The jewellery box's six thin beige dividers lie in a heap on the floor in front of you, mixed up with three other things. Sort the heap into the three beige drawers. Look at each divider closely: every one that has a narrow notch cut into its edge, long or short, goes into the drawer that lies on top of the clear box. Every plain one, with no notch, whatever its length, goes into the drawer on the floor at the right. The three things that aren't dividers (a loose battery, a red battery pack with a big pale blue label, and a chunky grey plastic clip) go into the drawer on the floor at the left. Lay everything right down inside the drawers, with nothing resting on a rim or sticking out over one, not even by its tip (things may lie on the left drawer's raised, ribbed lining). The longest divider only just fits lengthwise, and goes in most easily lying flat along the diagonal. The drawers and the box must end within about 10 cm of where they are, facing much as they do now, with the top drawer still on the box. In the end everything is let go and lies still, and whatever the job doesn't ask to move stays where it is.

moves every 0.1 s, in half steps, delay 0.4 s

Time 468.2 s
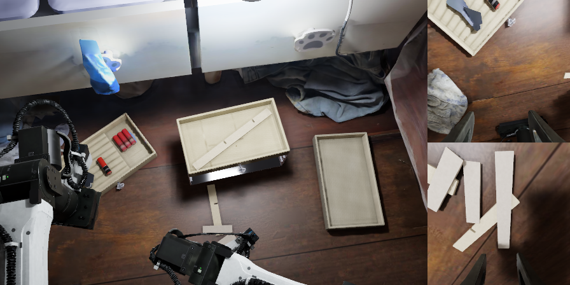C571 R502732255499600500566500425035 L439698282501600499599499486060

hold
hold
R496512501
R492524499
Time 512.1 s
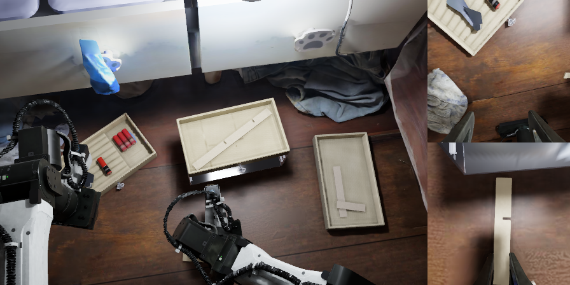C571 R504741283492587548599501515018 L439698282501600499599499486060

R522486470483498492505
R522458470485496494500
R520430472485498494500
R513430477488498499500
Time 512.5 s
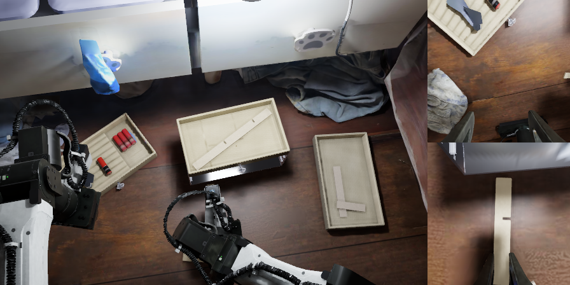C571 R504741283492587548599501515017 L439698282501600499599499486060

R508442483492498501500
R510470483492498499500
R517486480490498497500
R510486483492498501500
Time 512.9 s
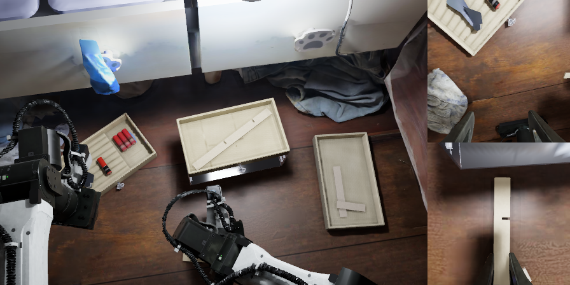C571 R506737281495589545599498515017 L439698282501600499599499486060

R506484487494498503500
R503482488496498503500
R503482488
R503482488
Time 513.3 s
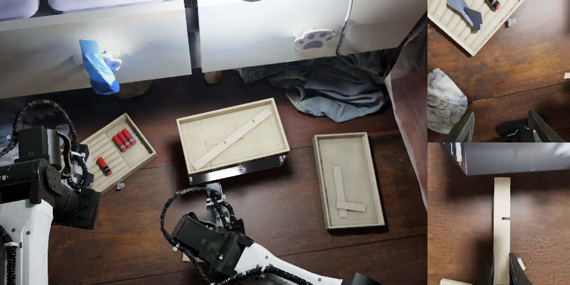C571 R506733281496590544599497515017 L439698282501600499599499486060

R503482488
R503482488
R503482488496498503500
R503482488
R503484490
R503488490
R503488490
R503488492
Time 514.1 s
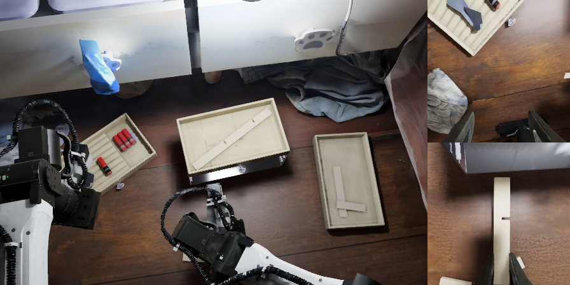C571 R506733280495590543599498515017 L439698282501600499599499486060

R503488492
R503488492
R503488492
R503488492
R503490492
R503496494
R502500496
R502504498
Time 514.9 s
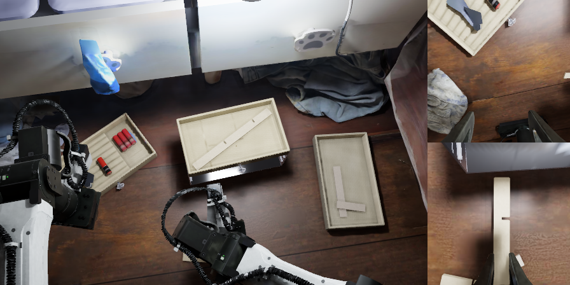C571 R506732280495590543599498516017 L439698282501600499599499486060

R502504498
hold
R508474513495486495500
R515444526491472491500
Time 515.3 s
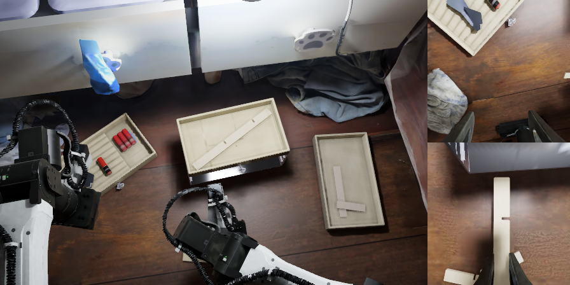C571 R506731279494591542599500516017 L439698282501600499599499486060

R521416543491458491500
R527406556491450489500
R536414553488444484500
R536424549486438482500
R537428545484434482500
R535428547486434484500
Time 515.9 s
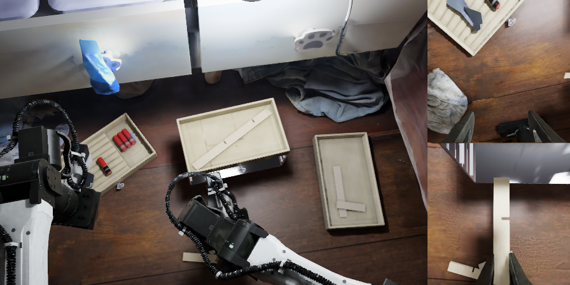C571 R508722284490592539597499526017 L439698282501600499599499486060

R530428554488434486500
R525436557487432488500
R527456560487434490500
R531478558485436490500
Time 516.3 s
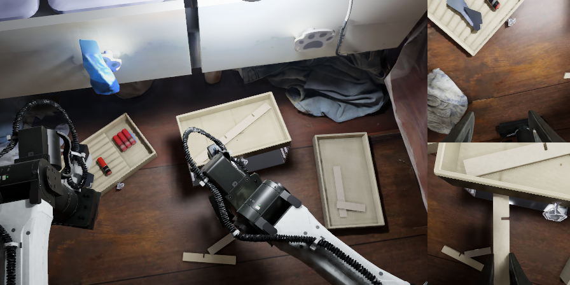C571 R514706294487594531588497547017 L439698282501600499599499486060

R528506538481446490500
R527526542481448490500
R526532548481446492500
R524532549484454496500
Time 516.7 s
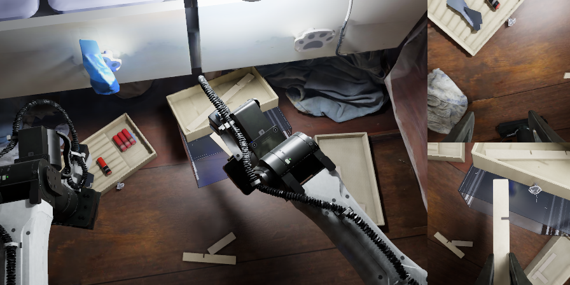C571 R519690307481594528573494568017 L439698282501600499599499486060

R524552551484452498500
R521568541484450498500
R514570536486454500500
R505574523488464501500
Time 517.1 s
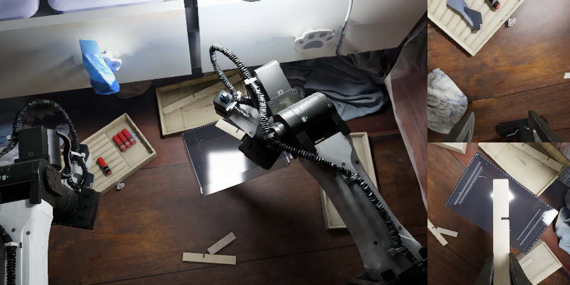C571 R525687316480596520557495582017 L439698282501600499599499486060

R495570509490474503500
R490566503491480505500
R489568505491486505500
R489556511495488505500
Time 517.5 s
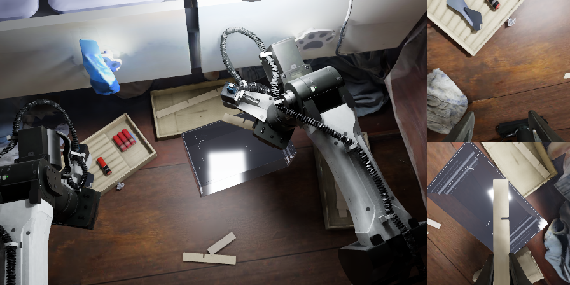C571 R529693324478597513541497591017 L439698282501600499599499486060

R490544515499490506500
R490542513499492506500
R491544511497492506500
R493540509497494506500
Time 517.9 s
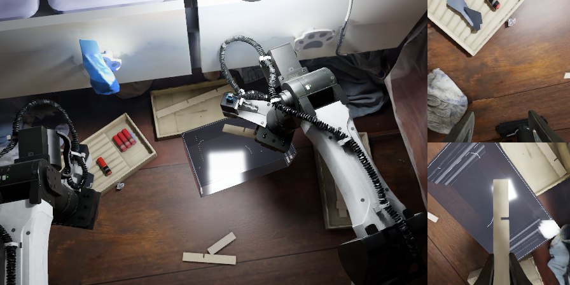C571 R530699322479597507533500594017 L439698282501600499599499486060

R493532509497494508500
R493532507497494506500
R493526507497496506514
R495526507497496506514
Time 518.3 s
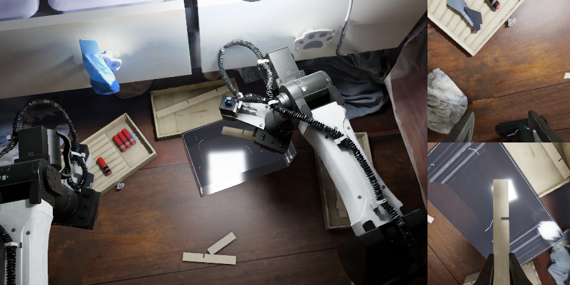C571 R530703323479597507531500595017 L439698282501600499599499486060

R495524507497496506509
R495524505497496506500
R495524505497496506500
R496522503497496506500
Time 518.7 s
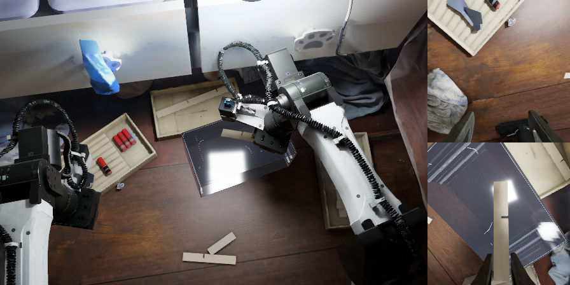C571 R529704323478597507530500595026 L439698282501600499599499486060

R495520505497496506500
R495520505497496506500
R495518505497496506500
R495518505497496506500
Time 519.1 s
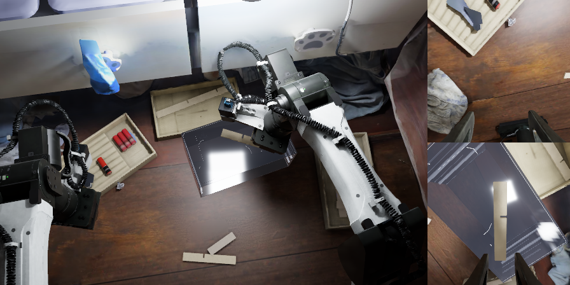C571 R529705323478597507530500595030 L439698282501600499599499486060

R495518505497498506500
R495518505497498506500
R495518505497498506500
R495518505497498506500
R495518505497498506500
R498518504497498506500
R498516504
R498512502
R498508502
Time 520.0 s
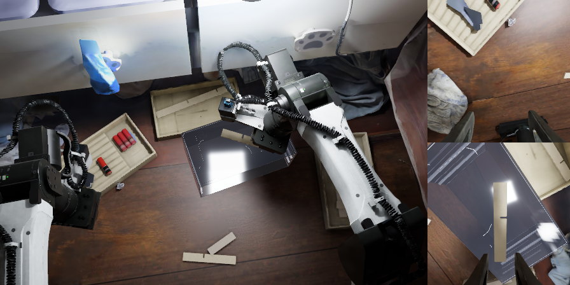C571 R529705324477597507530500595030 L439698282501600499599499486060

R498508500
R498508500
R500510500
R500510500
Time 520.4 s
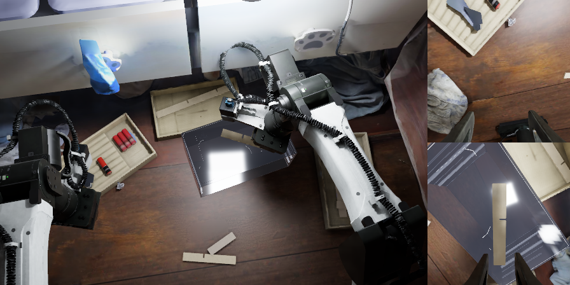C571 R529706324475597507530501595030 L439698282501600499599499486060

R500508500
R500508500
R500508500
R500508500
R500516498498502498508
R502522496498506498508
R502530496496506498500
R500524498
R500512504
R500512504
R500512504
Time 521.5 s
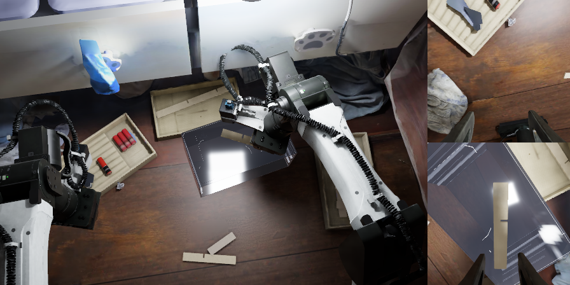C571 R529709323476597505530502595038 L439698282501600499599499486060

R500510502
R500508502
R500508502
R500506502
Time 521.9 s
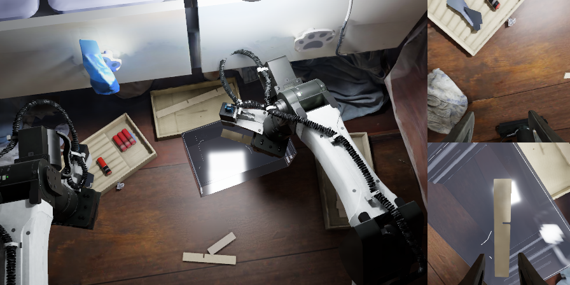C571 R529712323476597505530503595038 L439698282500600499599499486060

R500504502
hold
hold
hold
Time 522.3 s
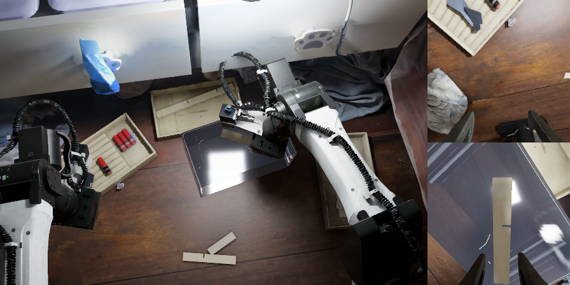C571 R529714323476597505530503595038 L439698282500600499599499486060

hold
hold
R500502498500502500495
R502502498500502500495
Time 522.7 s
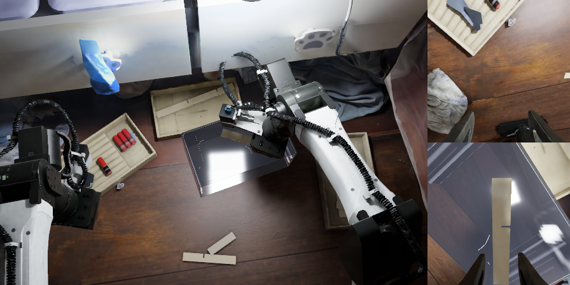C571 R529714323476597505530502595038 L439698282500600499599499486060

R502502496500500498490
R503502494498500498490
R501502492498500498490
R503502492496500498490
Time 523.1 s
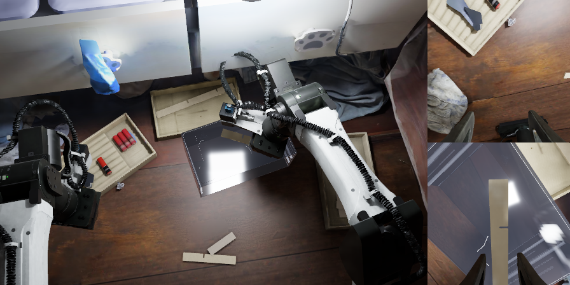C571 R529714324475597506532502595035 L439698282500600499599499486060

R503502490496498498490
R503502490496498498491
R503502492496498498492
R503502492496498498495
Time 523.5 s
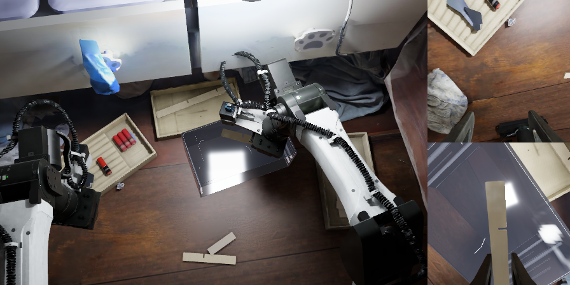C571 R529714325475596508532501595021 L439698282500600499599499486060

R503502492496498498495
R503490490498498498505
R504478486
R503448478
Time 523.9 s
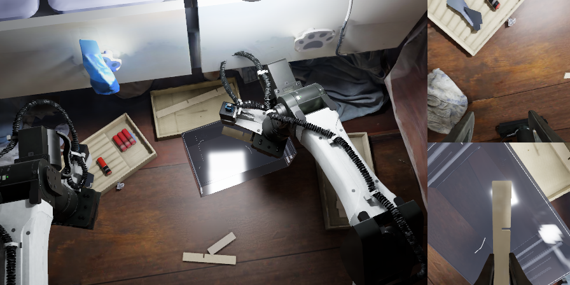C571 R529714325475596508532501595017 L439698282500600499599499486060

R503418472
R505416476
R504426482
R506450481
R504464482
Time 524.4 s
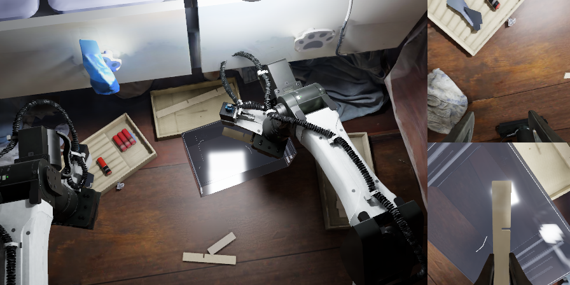C571 R529713324475597507532502595017 L439698282500600499599499486060

R501466488
R501464492
R501464494
R501464494
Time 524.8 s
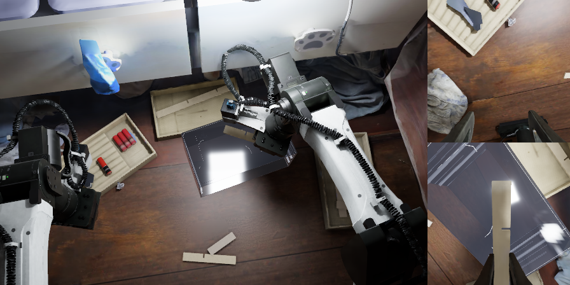C571 R529707322475597506532503595017 L439698282500600499599499486060

R499464494
R500464496
R499464496
R501464494
R500464496
R500464496
R499464496
R500464496
R500464496
R500464496
R499464496
R500464496
R500468496
R501472494
R500474496
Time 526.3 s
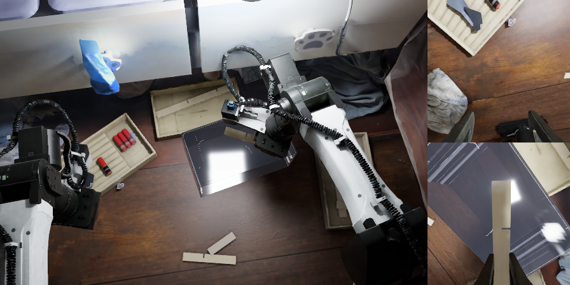C571 R530707322476597505532503595017 L439698282500600499599499486060

R499474496
R498478498
R498482498
R498484498
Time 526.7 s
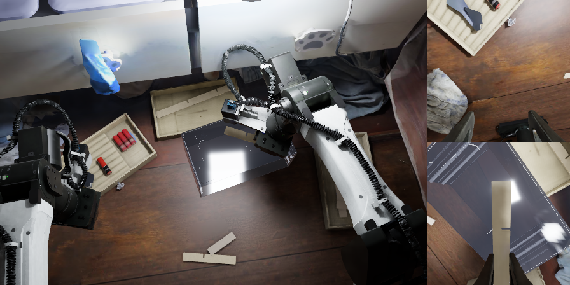C571 R530706322476597505532503595017 L439698282500600499599499486060

R498484498
R513476492 L506506519508498499500
R526468485 L510514535518494500500
R550458474 L517524558530492500494
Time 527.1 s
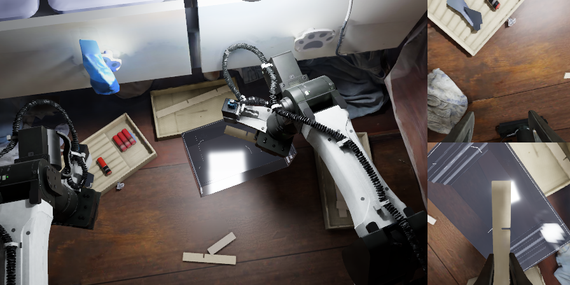C571 R530704322475597506532503595017 L439698282500600499599499486060

R567458464 L521530575540488499494
R560478469 L522514567536490498500
R565492466494500497500 L523506575542490499500
R567504460492500497500 L524504582547490498500
R561508459492500499500 L524504571541492497500
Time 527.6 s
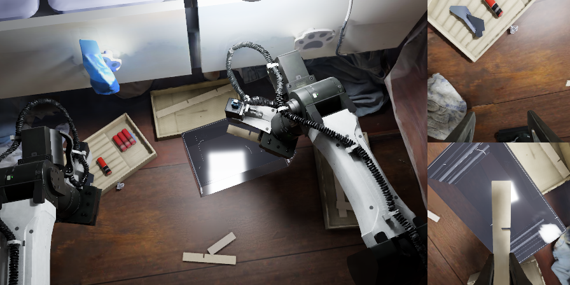C571 R532699320475596509533500594017 L439702285500600503599501489056

R571500462494502499500 L525504578545490497493
R571498460498502502500 L524504586549488496493
R559504463 L523502577545490497500
R563506459496500501500 L522498585547490498495
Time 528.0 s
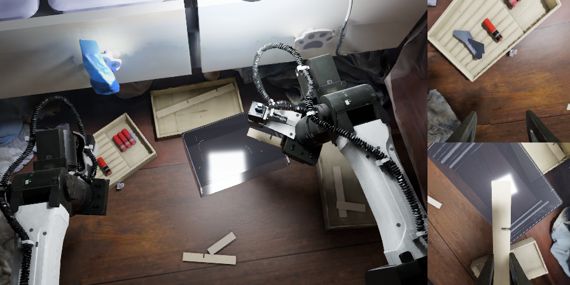C571 R543695315476597509536500593017 L441706293498599516600503493054

R563504461496498501500 L521494593551490498495
R557508465496498503500 L518494581547490498500
R559506461496500503500 L522498587549488498500
R562506457496498503500 L522500597554486501500
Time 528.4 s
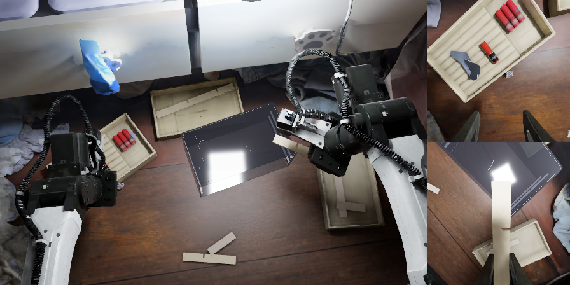C571 R554693310477597511541499591017 L444711300498595530600503498047

R558508457493498505500 L525504608558486501493
R549508462493498505500 L526508614558484501493
R523510473493494505500 L526512620546484500495
R504512480493492505500 L528510620534486500500
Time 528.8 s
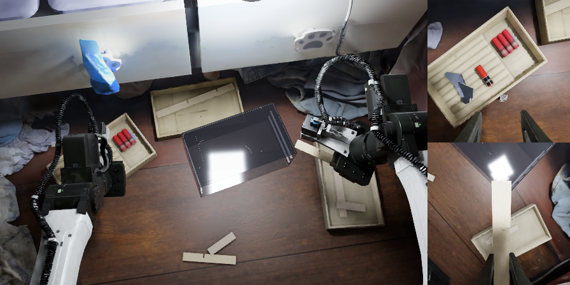C571 R565692306478597513545498589017 L447714308497589545600502502043

R494512485493492505500 L524498602526488501500
R494512485493494505500 L525484608526488501500
R494512487493494505500 L529478608526488499500
R494512487493494505500 L528484602522490499500
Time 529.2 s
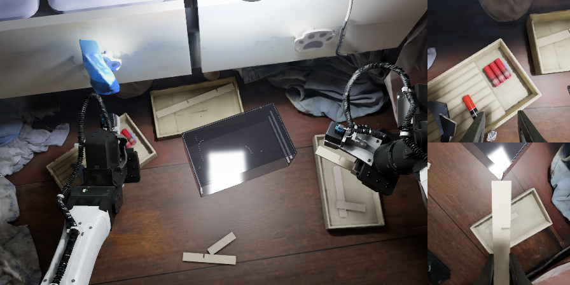C571 R573692302479597513547498588017 L452720320494580559600502507036

R494512487495494505500 L528494588518490500500
R494512487495494505500 L523496575516492500500
R494512487495494505500 L522494569516492500500
R493512489495494505500 L521494561514492500500
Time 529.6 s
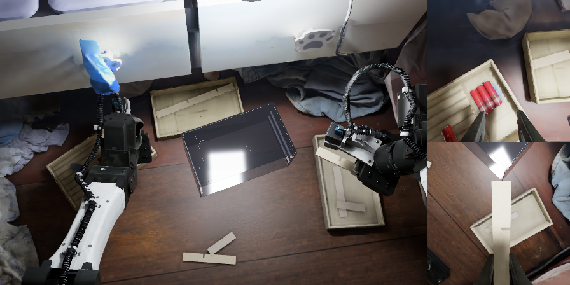C571 R573692302479597513547498588017 L456723332492578562599502510035

R493512489495494505500 L516492552514494500500
R495510493495496505500 L515492546512494501500
R497506494496496503500 L513494542510494501500
R497506494 L513496542510494501500
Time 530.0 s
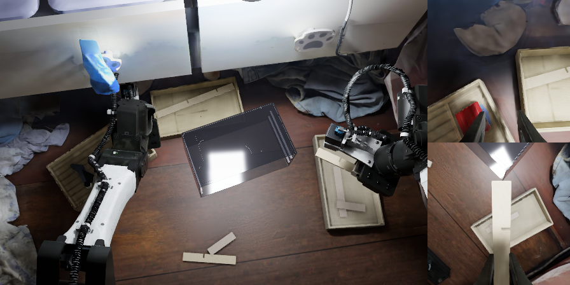C571 R573692302479597513546499589017 L460725341490576564599502512035

R499506494 L514500536508496501500
R499506496 L512502532508496501500
R499506496 L512502530506496501500
R499506496 L511500526506496501500
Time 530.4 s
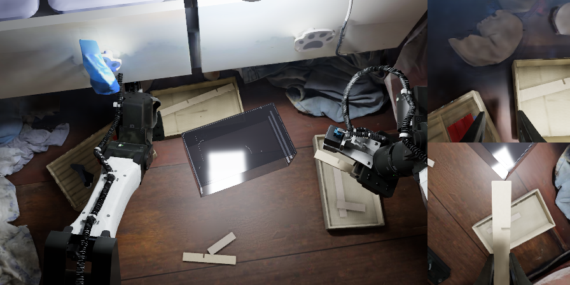C571 R573692301478597512545499589017 L461725345489575566599502514035

R499506496 L509498523506496501500
R499506496 L506496519506496501500
R499506496 L506498519506496501500
R499506496 L506498517506496501500
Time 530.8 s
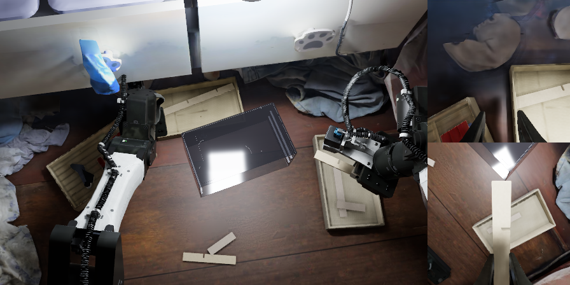C571 R573692301478597512545500589017 L462725348489574566599502515035

R498506498 L506498519506498501500
R500506500 L506498519506498501500
R500506500 L508498519506498501500
R500506500 L508498519508498501500
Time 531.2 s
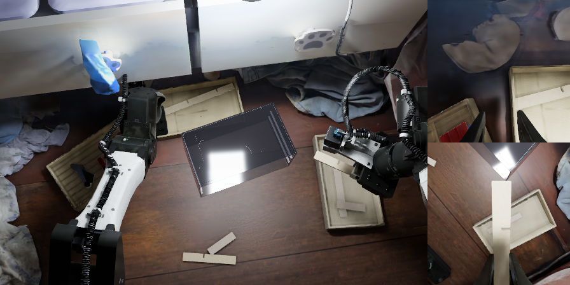C571 R573692301477597511544500590017 L463725348488574566599502515035

R500506500 L508498519508498501500
R500506500 L508498519508498501500
R500506500 L506498519508498501500
R500506500 L508498519508498501500
R500506500 L506496519508498499500
R500506500 L506492519508498499500
R500506500 L506490519508498499500
R500506500 L506490519508498499500
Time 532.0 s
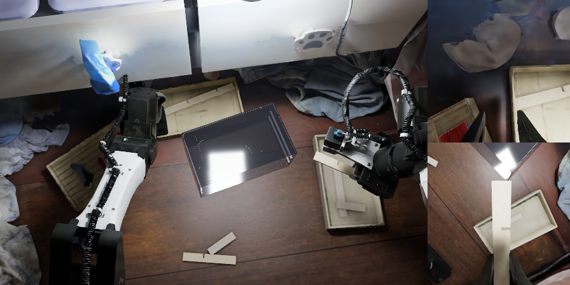C571 R572692300477597511544501590017 L463726348488575565599502515035

R500506500 L506490519508498499500
R500506500 L504490519508498499500
L506490519508498499500
L504492517508498499500
L504492517508498501500
L504494517508498501500
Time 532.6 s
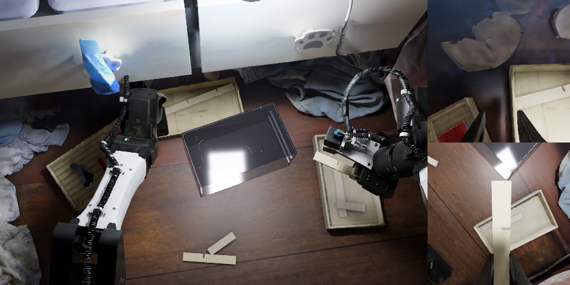C571 R572693301476597510544501590017 L463726348488575565599502515035

L504492517508500499500
L502492516508500499500
L502490516508500499500
L502490516508500499500
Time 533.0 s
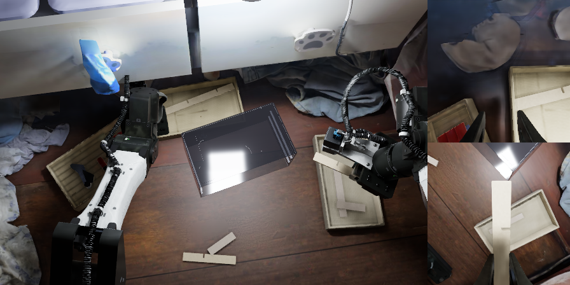C571 R572693300476597510544502590017 L463726348488575566599502516035

L509500523508500499500
L516510530508500499500
L520520535508500499500
L520524535508498499500
L513512528508498499500
L507506527508498499494
L505504525510498499494
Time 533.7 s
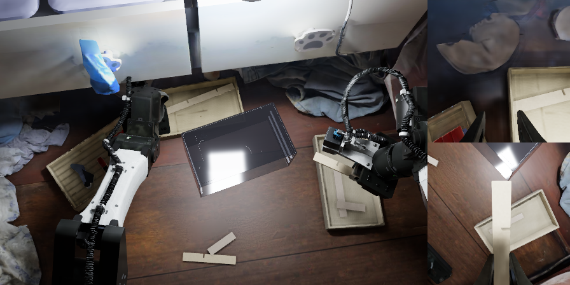C571 R572693300476597510544502590017 L464728350488575566599503516035

L503506525510498499500
L503508523510498499500
L504508521508498499500
L504508521508498499500
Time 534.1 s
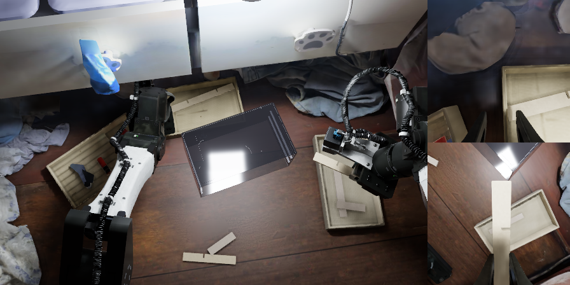C571 R572693300476597510544502590017 L466733351488575565599503515031

L502508520508498499500
L502506520510498499500
L502500520510498499500
L502496518510498499500
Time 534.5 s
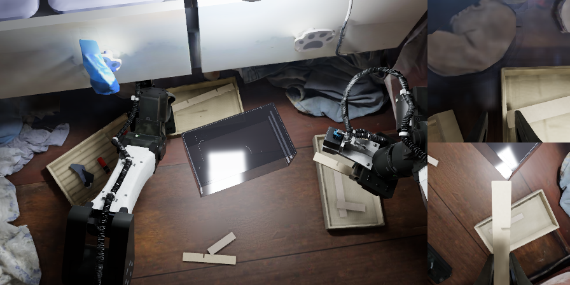C571 R572693300476597510544502590017 L466735352488575565599503516030

L502494516508498499500
L502496514508498499500
L502496514506500501500
L502496514506500501500
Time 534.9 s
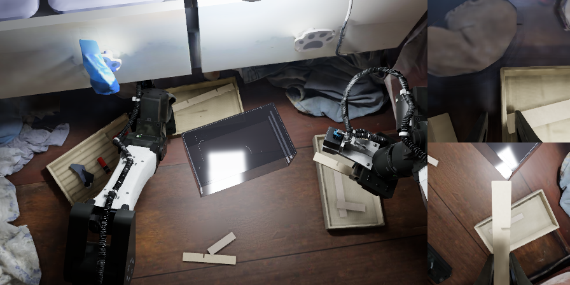C571 R572693300476597510544502590017 L466737353488575565599502516030

L502496514506500501500
L500496514506500501500
L503496512506500501500
L501496510506500501500
L501496510506500501500
L501496510506500501500
L501496510
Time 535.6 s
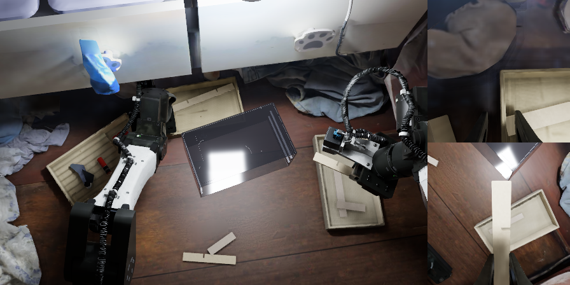C571 R572693300476597510544502590017 L466737353488574566599502516030

L501496508
L501498508
L501496508
L501498508
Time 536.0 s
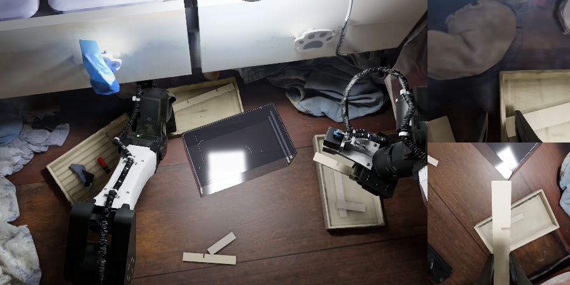C571 R572693300476597510544502590017 L466737354488574566599502516030

L501498508
L501498508
L501498508
L501498508
L501498506
L501498504
L501498504
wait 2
L501498504502500500470
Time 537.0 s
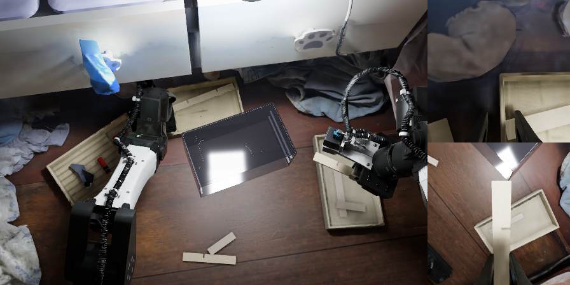C571 R572693300476597510544502590017 L466737354488573567599502516030

L501498504502500500470
L502498502502500500490
hold
hold
hold
